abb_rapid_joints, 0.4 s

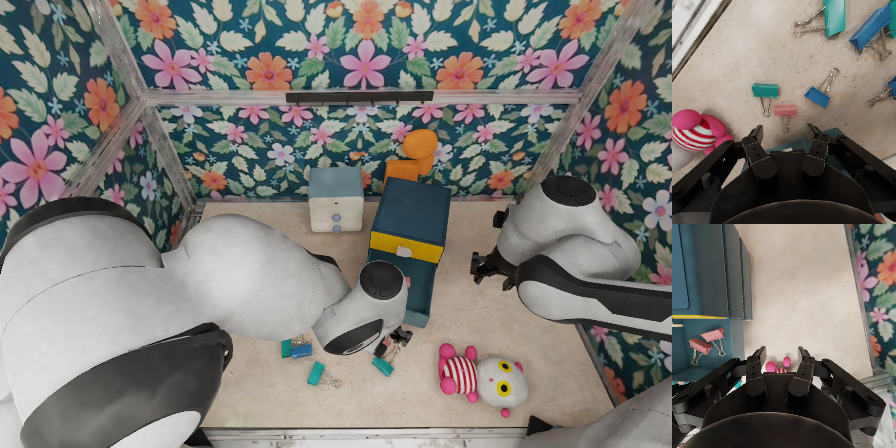R joints -28 -33 -17 -165 -20 138 4, 339 -285 213, 12 -4 -99, -32 -95 0, 51. L joints -22 10 13 -147 7 168 112, 283 -41 97, 16 -13 -98, 64 77 0, 67. Camera -51 77 889, 65 -1 -76, -3 -100 -1
T_ROB_R: MoveAbsJ [-27.8,-33.1,-17.0,-165.5,-20.0,137.8,3.5], vmax, fine, tool0;
T_ROB_R: g_MoveTo 50.9;
T_ROB_L: MoveAbsJ [-21.5,9.6,13.0,-147.1,6.9,167.8,111.8], vmax, fine, tool0;
T_ROB_L: g_MoveTo 67.2;

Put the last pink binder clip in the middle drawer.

T_ROB_L: MoveAbsJ [-17.4,18.3,9.0,-146.3,3.7,175.8,114.8], vmax, fine, tool0;
